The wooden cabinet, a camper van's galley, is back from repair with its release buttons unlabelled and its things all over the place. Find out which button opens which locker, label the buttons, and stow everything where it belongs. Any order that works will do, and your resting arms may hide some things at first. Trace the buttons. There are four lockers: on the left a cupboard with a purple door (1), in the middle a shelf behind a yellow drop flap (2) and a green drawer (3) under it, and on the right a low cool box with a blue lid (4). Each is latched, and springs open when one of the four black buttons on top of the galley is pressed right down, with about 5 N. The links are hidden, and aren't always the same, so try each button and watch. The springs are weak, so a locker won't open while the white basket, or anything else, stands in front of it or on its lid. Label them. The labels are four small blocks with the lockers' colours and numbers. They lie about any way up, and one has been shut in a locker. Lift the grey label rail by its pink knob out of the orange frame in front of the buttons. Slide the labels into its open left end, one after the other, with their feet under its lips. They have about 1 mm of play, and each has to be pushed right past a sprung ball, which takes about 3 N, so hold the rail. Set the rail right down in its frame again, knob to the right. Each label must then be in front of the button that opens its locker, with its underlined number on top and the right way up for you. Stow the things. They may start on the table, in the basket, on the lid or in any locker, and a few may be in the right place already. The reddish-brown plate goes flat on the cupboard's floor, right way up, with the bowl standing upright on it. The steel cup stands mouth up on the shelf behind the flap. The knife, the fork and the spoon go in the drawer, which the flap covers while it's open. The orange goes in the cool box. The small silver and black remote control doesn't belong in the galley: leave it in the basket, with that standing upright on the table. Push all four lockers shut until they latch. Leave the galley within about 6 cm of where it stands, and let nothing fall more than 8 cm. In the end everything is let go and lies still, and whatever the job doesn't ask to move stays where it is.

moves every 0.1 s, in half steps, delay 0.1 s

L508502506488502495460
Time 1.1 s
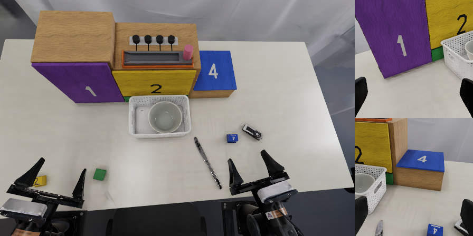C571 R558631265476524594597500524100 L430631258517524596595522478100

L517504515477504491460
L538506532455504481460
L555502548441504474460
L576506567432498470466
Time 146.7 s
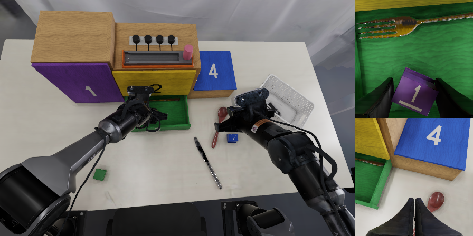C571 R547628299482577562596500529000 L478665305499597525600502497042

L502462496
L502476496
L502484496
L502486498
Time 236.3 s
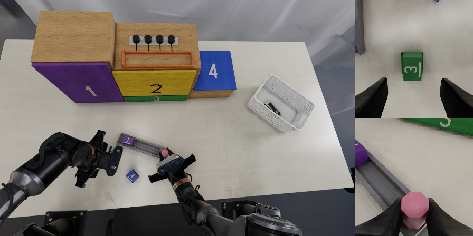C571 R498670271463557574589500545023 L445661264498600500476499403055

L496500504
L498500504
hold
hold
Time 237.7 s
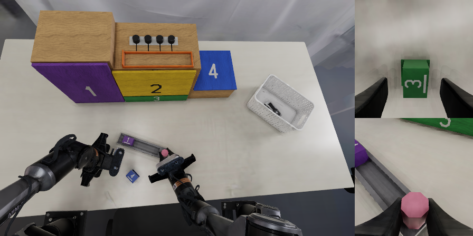C571 R498670271463557574589499545023 L445672265499600502476502403055

L502508496
L502506496
L502506494
L502506496
L502506496
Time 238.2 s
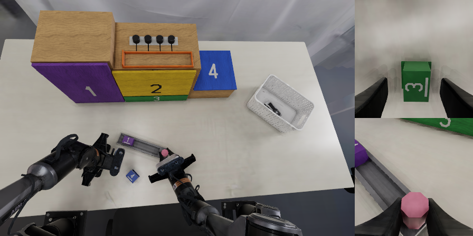C571 R498670271463557574589499545023 L445673265499600502476502403055

L502504496
hold
hold
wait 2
L500500500500498500460
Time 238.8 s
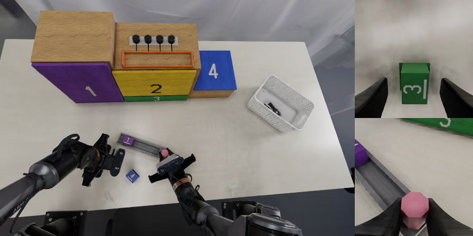C571 R498670271463557574589499545023 L445673265498600502476501403055

L500500500500498500460
L500500500500498500460
L500500500500500500475
L500500500500500500476
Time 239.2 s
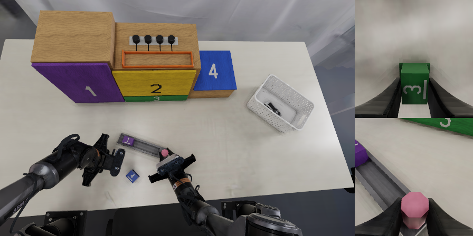C571 R498670271463557574589499545023 L445673265498600502476501403025

L500500500500500500476
L500480500
L500462500
L500452502
L500450502
L500466502
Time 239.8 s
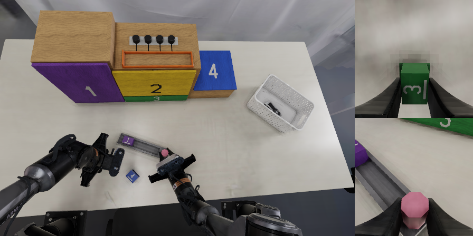C571 R498670271463557574589499545023 L445670265499600502476501403025

L500478502
L498486502
L498488504
L500488504
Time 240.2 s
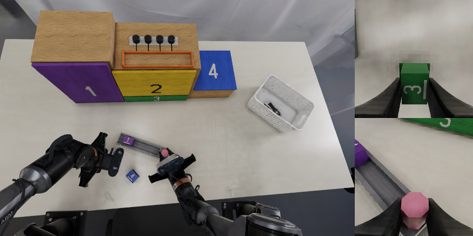C571 R498670271463557574589499545023 L445668264498600501476501403025

L500488504
L500490504
L498494502
hold
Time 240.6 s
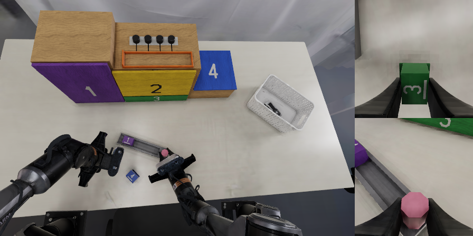C571 R498670271463557574589499545023 L445666265499600502476501403025

hold
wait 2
L496502524
L493502546502502502490
L491506582504504504490
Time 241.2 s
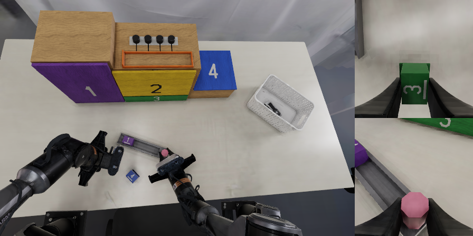C571 R498670271463557574589499545023 L445666267499600503477502403025

L488510601502508506490
L498520598500510504490
L509528587500512502490
L514530557498512500490
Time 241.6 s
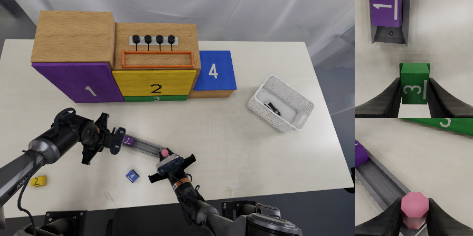C571 R498670271463557574589499545023 L445667283497600505474504404025

L518528537496510500490
L511520519498506500490
L507514508
L502510500
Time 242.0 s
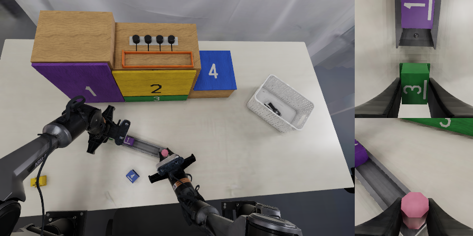C571 R498670271463557574589499545023 L447670289497600504470503405025

L502508500
L502508502
L502508502
L502506502
L502504502
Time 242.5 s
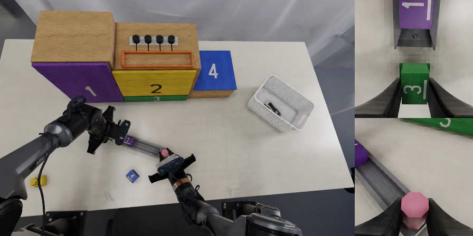C571 R498670271463557574589499545023 L447671289497600504469502405025

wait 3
L506500500
L508500501
L514500499
L518502495
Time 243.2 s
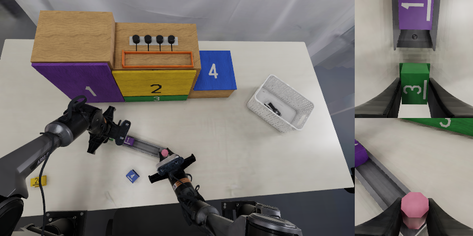C571 R498670271463557574589499545023 L447671289497600503469502405025

L520502493
L520502493498498498490
L520504493
L522504493
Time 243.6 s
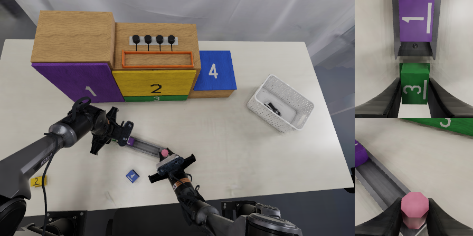C571 R498670271463557574589499545023 L449671288497600503468502405025

L516502493
L516500493
L516500493
L518500493
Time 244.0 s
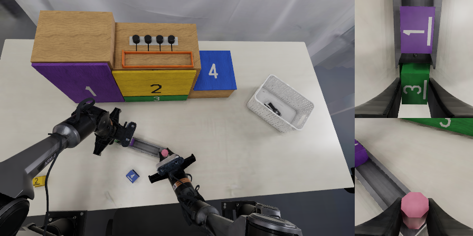C571 R498670271463557574589499545023 L452672287498600503469502405025

L518498493
L523498491500500498490
L525498490
L529500490
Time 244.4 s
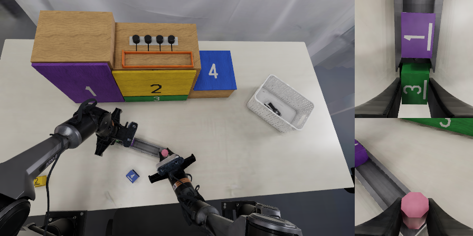C571 R498670271464557574589499545023 L453672287497600503470502405025

L531500488
L531500490
L525500490
L523500491
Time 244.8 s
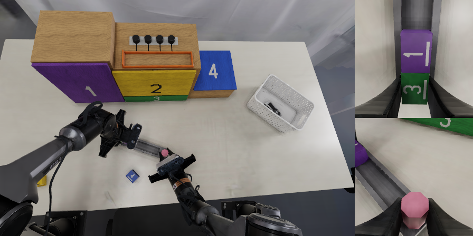C571 R498670271464557574589499545023 L456671286498600503468502405025

L521500491
L521500491
L521500491498500498490
L521500491
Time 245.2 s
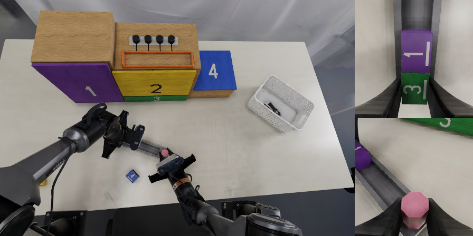C571 R498670271464557574589499545024 L459671285498600503468503405025

L523500491
L523500491
L523500491
L523500491
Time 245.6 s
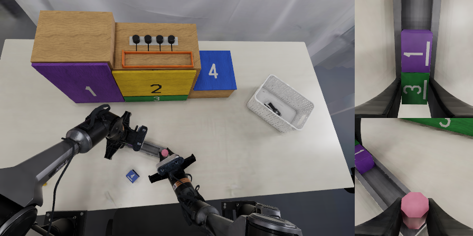C571 R498670272464557574589499545024 L461671284499600503468502405026

L523500489
L521500491
L514500493
L508498495
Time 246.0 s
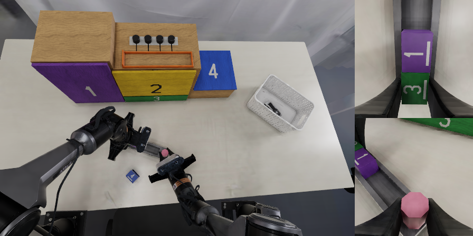C571 R498670272464557574590499545024 L464672283499600503468502405026

L506498496
L504498496
L504498498
L504498498
L504498498
L504498498
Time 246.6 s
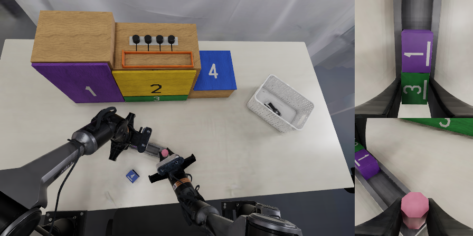C571 R498670272464557574590499545024 L464671283499600503468502405026

hold
hold
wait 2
L500500500500500498531
L500500500500500498531
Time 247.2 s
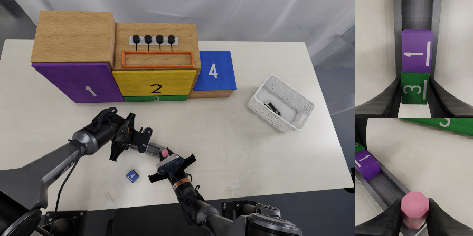C571 R498670272464557574590499545024 L465671283499600503469503405028

L500500500500500500525
L498500502500500500506
hold
hold
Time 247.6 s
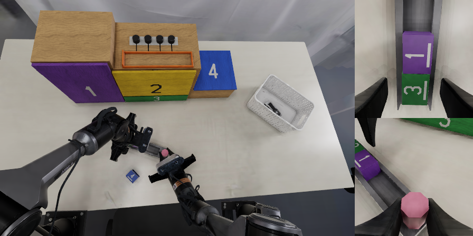C571 R498670272464557574590499545024 L465671283500600503469503405055

hold
L496476500
L496452500
L498440496500502500500
L497438492500504500500
L497452458502520500500
